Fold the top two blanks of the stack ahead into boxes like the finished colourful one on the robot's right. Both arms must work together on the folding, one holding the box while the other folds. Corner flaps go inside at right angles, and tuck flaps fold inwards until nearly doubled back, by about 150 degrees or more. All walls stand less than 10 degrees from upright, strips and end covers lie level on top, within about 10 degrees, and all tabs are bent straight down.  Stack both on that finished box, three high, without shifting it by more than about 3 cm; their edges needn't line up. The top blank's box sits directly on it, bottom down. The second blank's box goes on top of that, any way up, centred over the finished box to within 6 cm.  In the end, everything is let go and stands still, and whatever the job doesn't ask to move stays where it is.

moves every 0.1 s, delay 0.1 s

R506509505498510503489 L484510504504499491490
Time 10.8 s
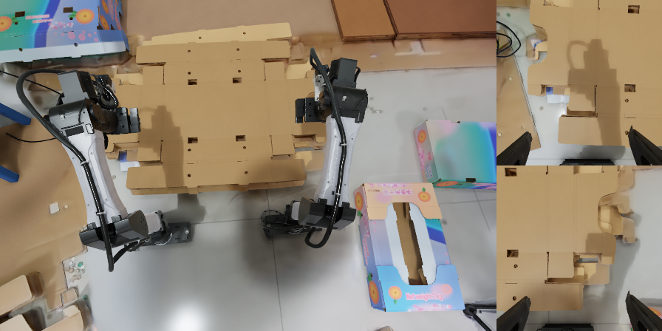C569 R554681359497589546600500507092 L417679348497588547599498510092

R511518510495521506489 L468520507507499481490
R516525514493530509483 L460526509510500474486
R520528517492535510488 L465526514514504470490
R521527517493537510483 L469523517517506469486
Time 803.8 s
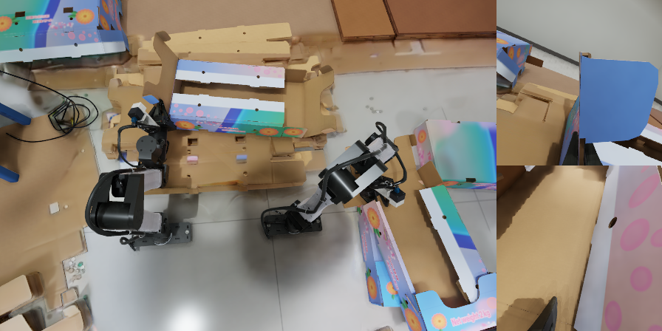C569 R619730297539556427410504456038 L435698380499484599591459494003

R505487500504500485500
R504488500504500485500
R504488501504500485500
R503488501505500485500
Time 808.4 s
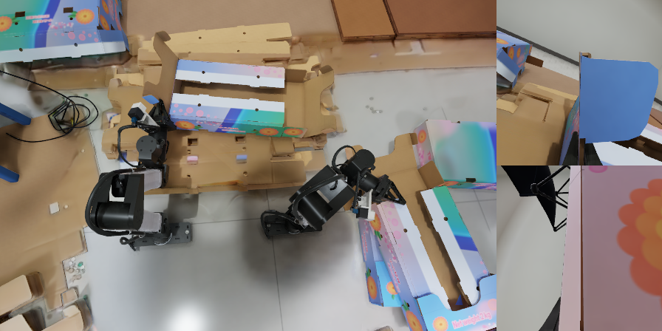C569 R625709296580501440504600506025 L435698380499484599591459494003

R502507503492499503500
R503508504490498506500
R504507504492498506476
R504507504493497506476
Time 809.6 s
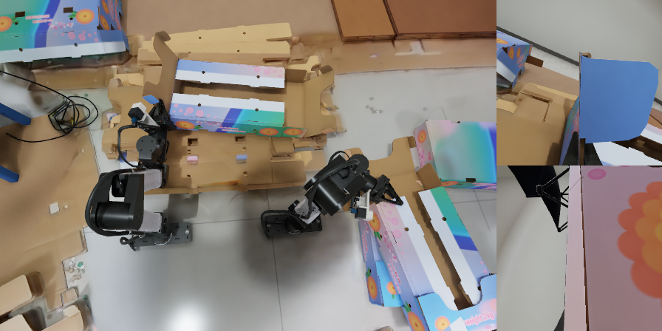C569 R625710296580498440504600502007 L435698380499484599591459494003

R502500502
R501500502
R501499502
hold
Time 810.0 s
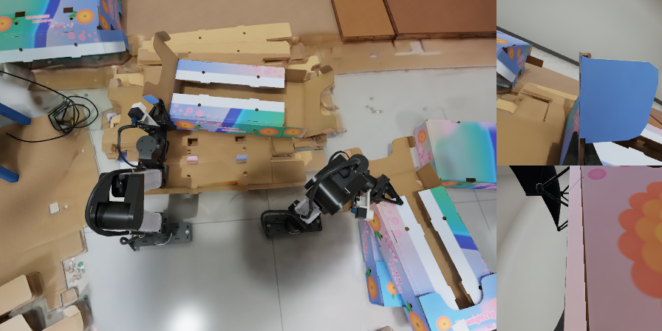C569 R625710297580497440504600501007 L435698380499484599591459494003

hold
hold
hold
hold
R500500500501500500514
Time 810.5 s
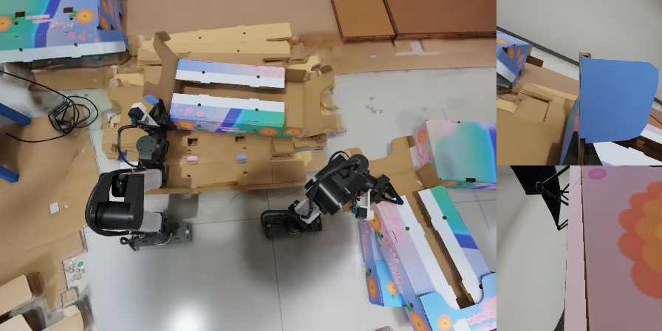C569 R625710297581497441504600501007 L435698380499484599591459494003

R500500500501500500506
R500498499
R498497497503502498500
R498498497502502498500
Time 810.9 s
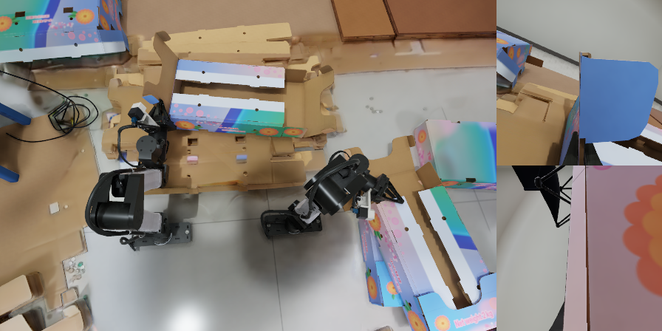C569 R626710298582498443503600500013 L435698380499484599591459494003

R498499497
R498500497
R499501498499502501511
R499501498499502501511
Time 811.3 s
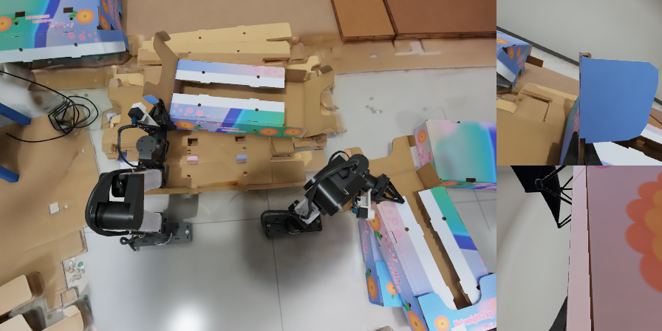C569 R625710298582497443505600502015 L435698380499484599591459494003

R499501499500501501505
hold
hold
R500498500
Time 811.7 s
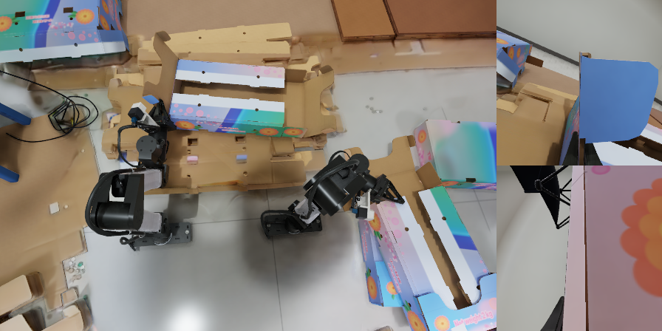C569 R625710297581498442503600500023 L435698380499484599591459494003

R500498500
hold
R495499505500499501500
R489500509500497502500
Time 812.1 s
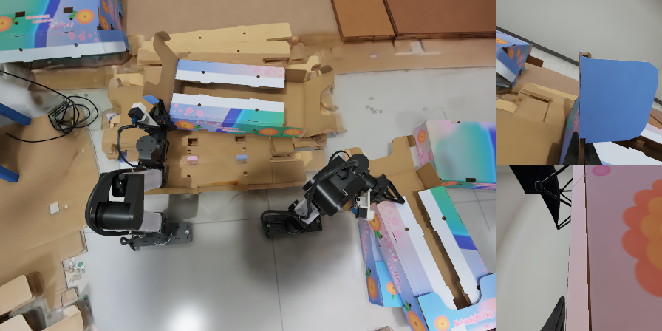C569 R625710297581498441503600501023 L435698380499484599591459494003

R484499512501496503500
R481500512502497503500
R480499510505497500500
R482497511508498498500
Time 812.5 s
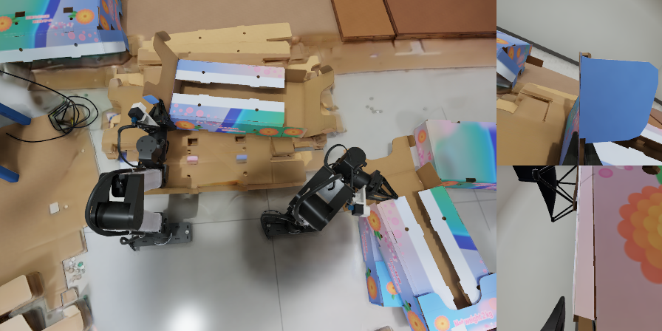C569 R620711301584503446494600495023 L435698380499484599591459494003

R488490511505494503500
R493479512505491504500
R497474514506487506500
R499478517501484512500
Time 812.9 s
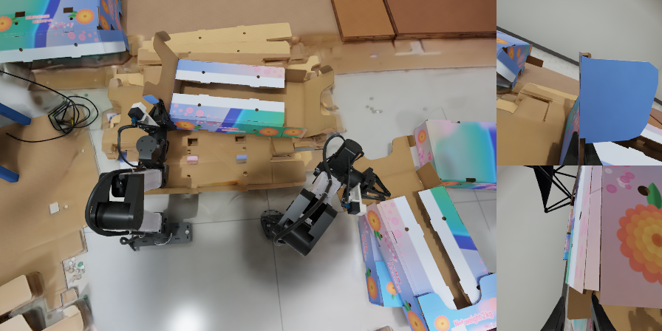C569 R615709303587510451482598487023 L435698380499484599591459494003

R499481518498483517495
R499482518497483520495
R497484518498484520495
R495486517497485521500
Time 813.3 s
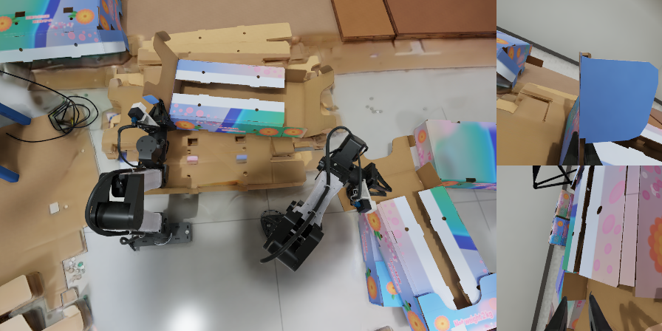C569 R613703305589525463464590475018 L435698380499484599591459494003

R493490515495483519500
R492493514494481518500
R490498511490478517495
R488500509488477517495
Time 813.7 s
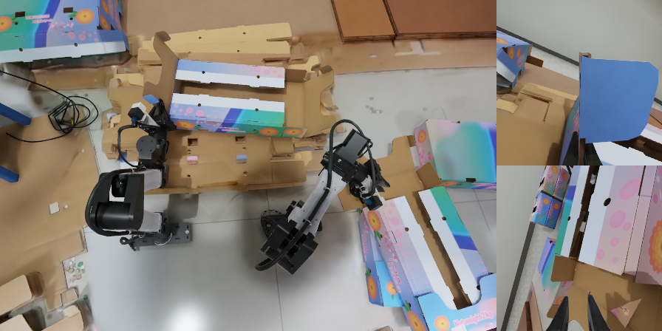C569 R610700307587542475451579463015 L435698380499484599591459494003

R487503507486475516500
R486503506485474515500
R485504506485473515500
R485504507485473515500
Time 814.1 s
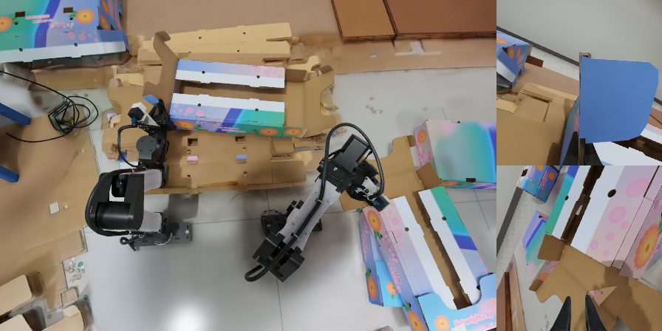C569 R605701307584554489450566443012 L435698380499484599591459494003

R485503507485473514500
R484503507486472513500
R484503507486472513500
R483502507486471513500
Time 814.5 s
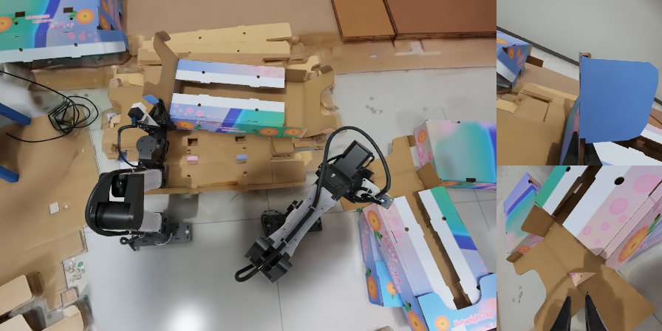C569 R599704307576565499457548423012 L435698380499484599591459494003

R483502507487471513495
R483502507487471513495
R483502507488471513500
R484502508488471513500
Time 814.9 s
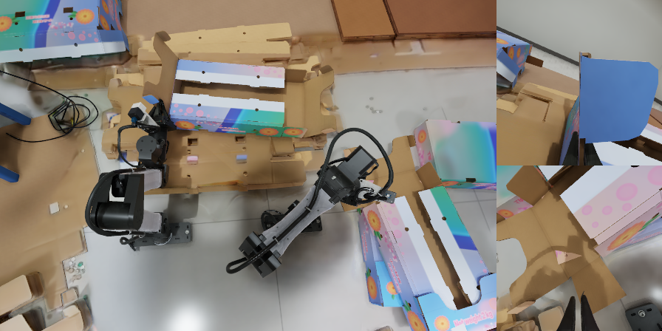C569 R593706306564577506472530409004 L435698380499484599591459494003

R484505507487471513500
R484508507487470513500
R485515506488472512496
R486521505489473512500
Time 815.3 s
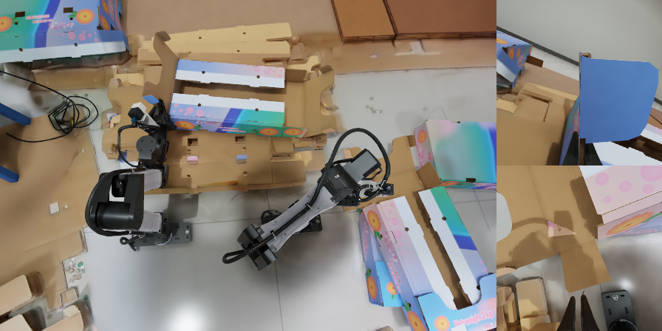C569 R587709305550586509494514401002 L435698380499484599591459494003

R487531503490477511500
R486543500490480511500
R486547499491482511500
R488544499493483508500
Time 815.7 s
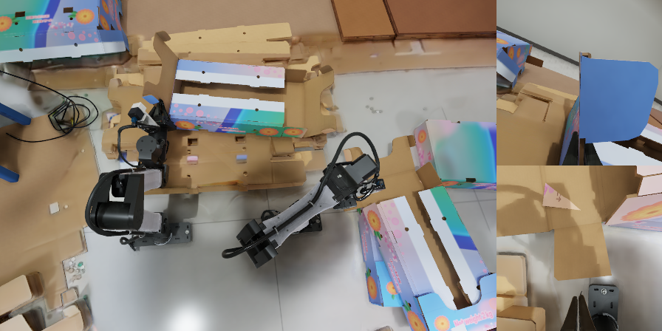C569 R582718305537592509514504401000 L435698380499484599591459494003

R493528501496488505500
R496514502498492503500
R500505503500495501500
R500504503501497501500
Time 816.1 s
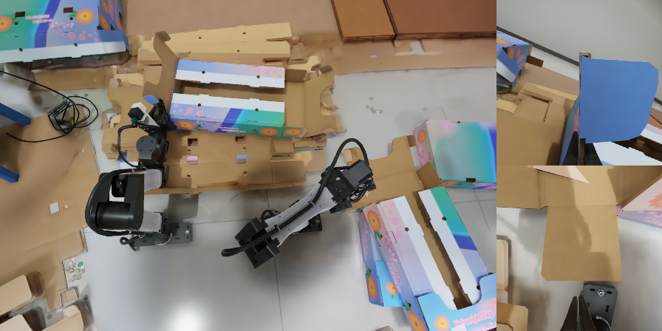C569 R580726304532594507524500403000 L435698380499484599591459494003

R500504503
R500504502
R500503502
R500502501
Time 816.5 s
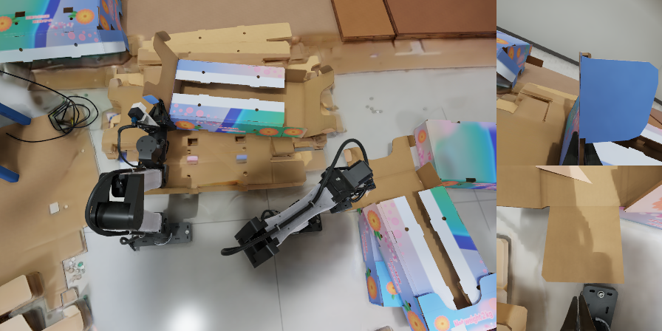C569 R580727305532594508525500403000 L435698380499484599591459494003

hold
hold
hold
hold
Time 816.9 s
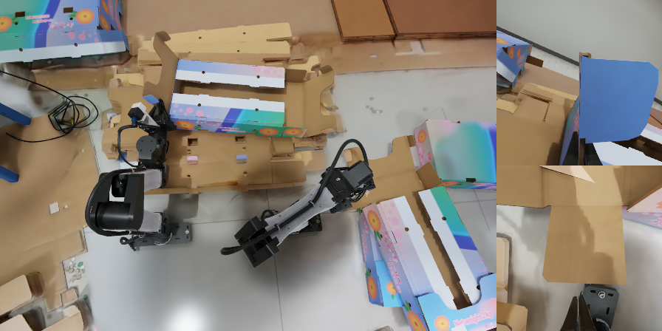C569 R580727305531595509526500403000 L435698380499484599591459494003

R499507499500501498500
R499513498501502496500
R501516497502503493500
R504514499502503491500
R508513499502502490500
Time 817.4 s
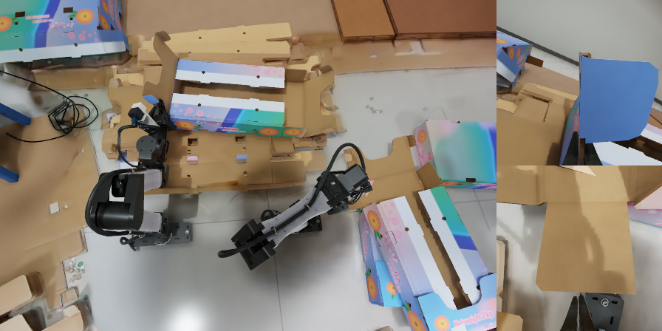C569 R580732305535593511525502403000 L435698380499484599591459494003

R510513499501502490500
R511500499500502493500
R512488499499502496500
R513478501499502497500
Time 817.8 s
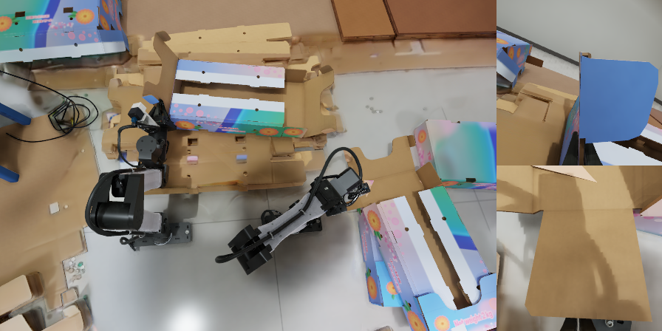C569 R583736306542590513525502403000 L435698380499484599591459494003

R515470502500501497500
R517466503500501496500
R517467503
R517471503
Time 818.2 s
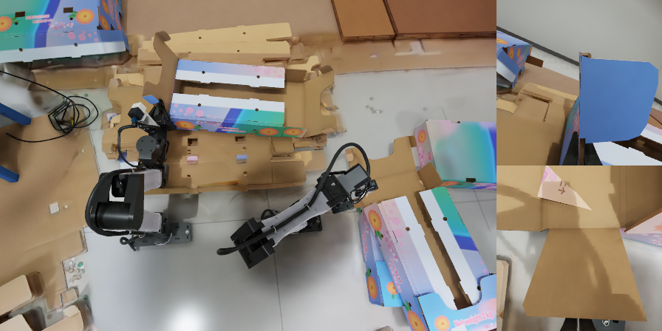C569 R587729307544589512523502403000 L435698380499484599591459494003

R519473504
R517477504
R515481504
R513483504
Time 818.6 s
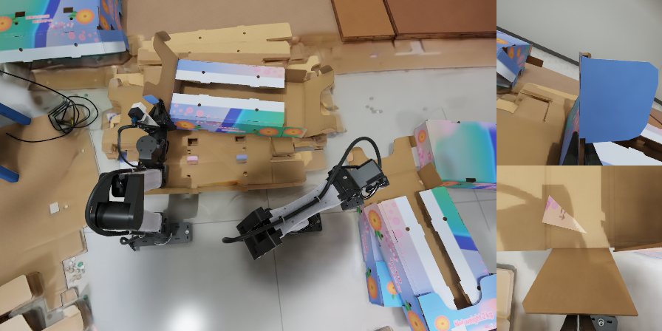C569 R592723307544589510523500403000 L435698380499484599591459494003

R513484505
R511485505502499497500
R511486504502499497500
R511487504502499497500
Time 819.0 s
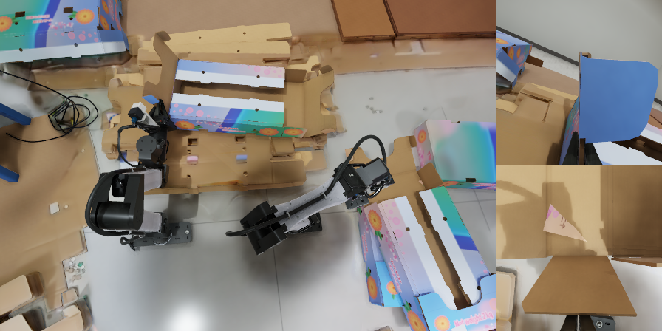C569 R594722308543590510523500403000 L435698380499484599591459494003

R511487505501499497500
R511488505
R509488504501500497500
R507488503502500497500
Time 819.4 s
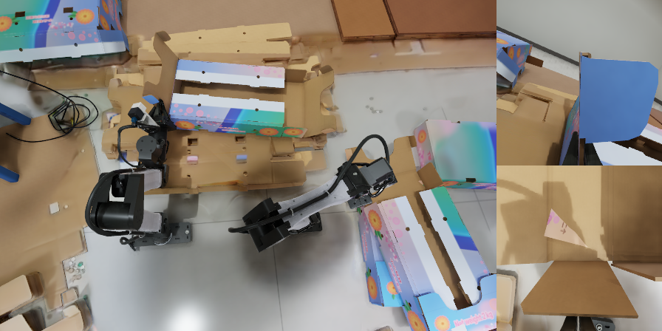C569 R596722308543590510524500403000 L435698380499484599591459494003

R506487503502500497500
R506487503502500497500
R506488503501500497500
R505489502501500497500
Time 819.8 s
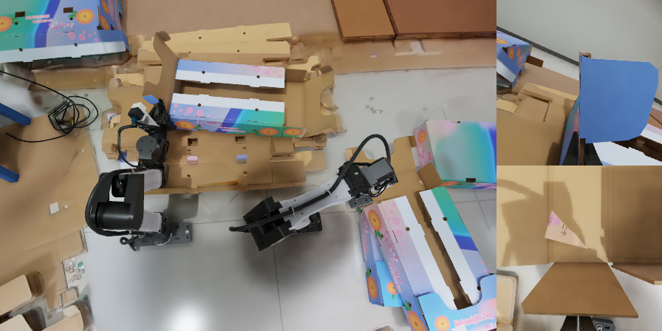C569 R597721308543590511523500403000 L435698380499484599591459494003

R504491502
R502495501
R501497500
hold
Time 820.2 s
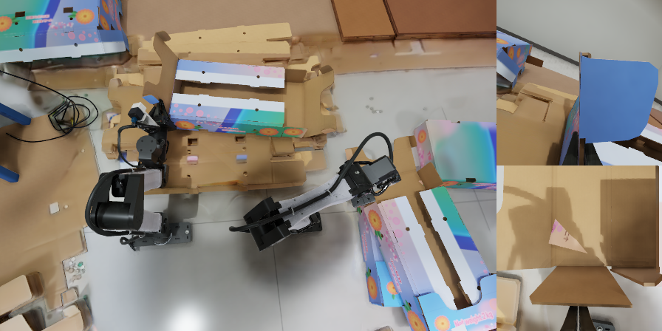C569 R598719309545589512523501403000 L435698380499484599591459494003

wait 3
R502500501
R504500501
R507500502
R508500502
R509499501
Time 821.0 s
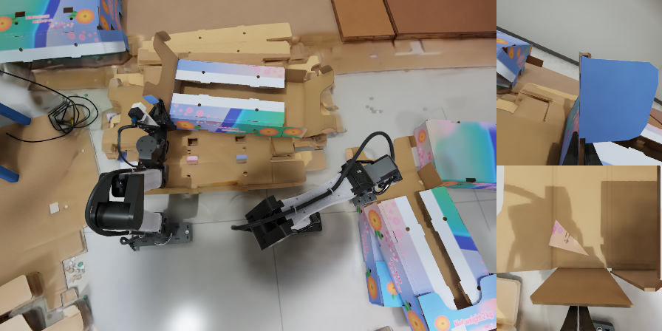C569 R599719309544589511524501403000 L435698380499484599591459494003

R509499501
R507499501
R504500501
R502500500
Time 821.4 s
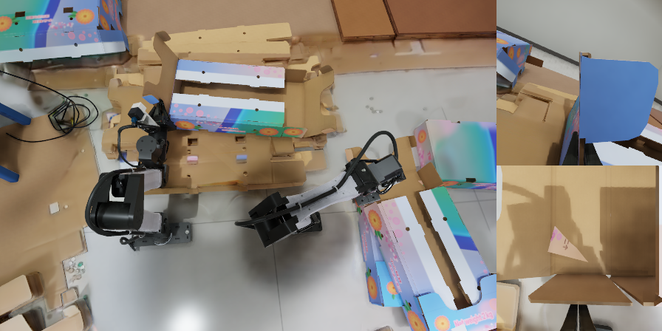C569 R601719310544589511524500403000 L435698380499484599591459494003

hold
hold
hold
hold
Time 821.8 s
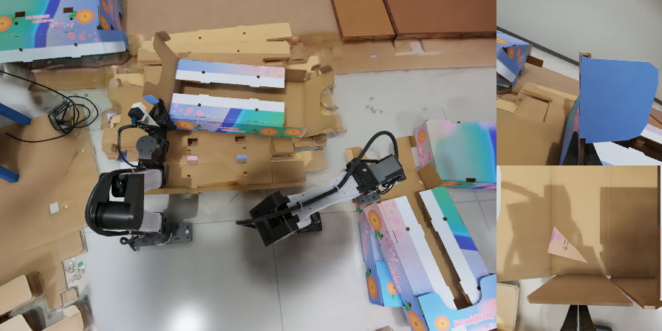C569 R602719310544589511524500403000 L435698380499484599591459494003

hold
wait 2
R490484498
R481468496
R497463500
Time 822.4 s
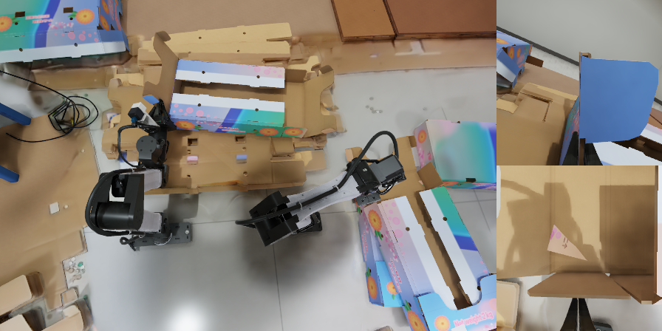C569 R600717309542590510524500403000 L435698380499484599591459494003

R519467505502501497500
R531482508
R536495508498500504500
R532498508499499503500
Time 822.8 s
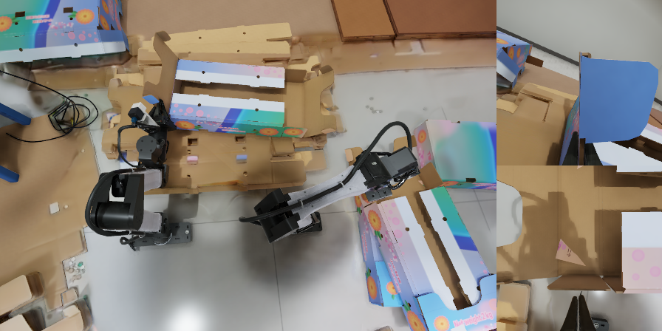C569 R606707310545589511523501403000 L435698380499484599591459494003

R534496509
R536492509500500500500
R534493509
R534497509
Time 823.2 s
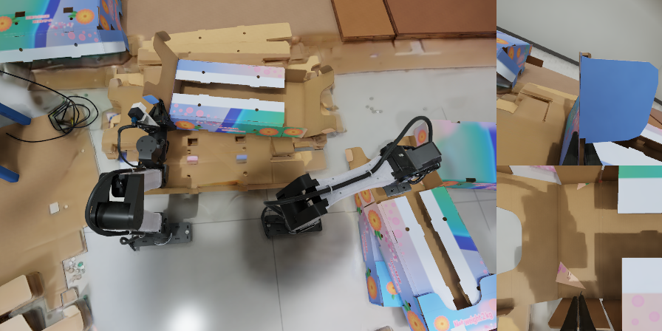C569 R618706314543590510522500403000 L435698380499484599591459494003

R537497509499500501500
R535496508
R536499508
R537499508
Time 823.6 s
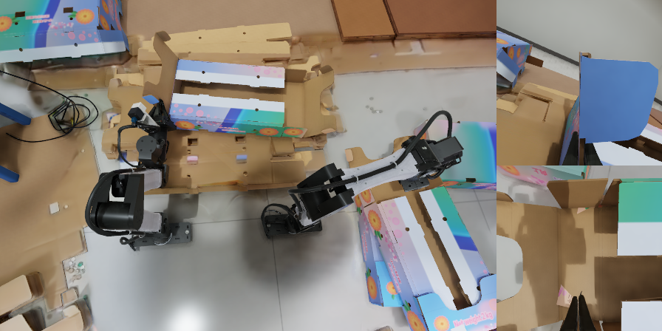C569 R631705317542590509522500402000 L435698380499484599591459494003

R535500508
R535501509
R538501509
R535501508
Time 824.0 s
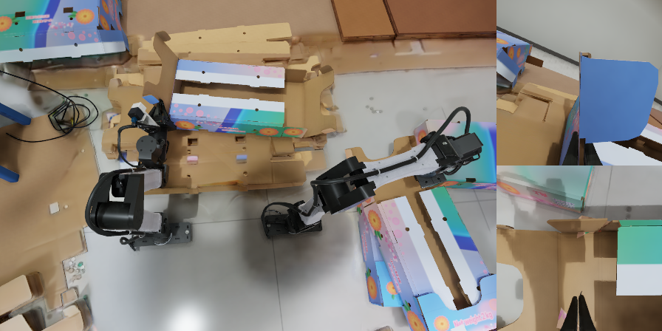C569 R643704319542590509522500402000 L435698380499484599591459494003

R534504508
R535505508
R532505508
R532509507
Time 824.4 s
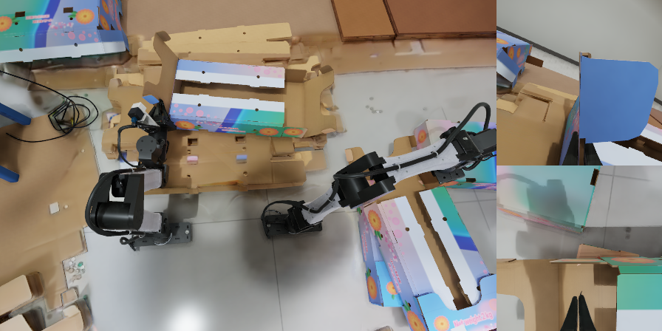C569 R657704323544589510522500402000 L435698380499484599591459494003

R530510507
R529510507
R519510505499500503500
R511514503
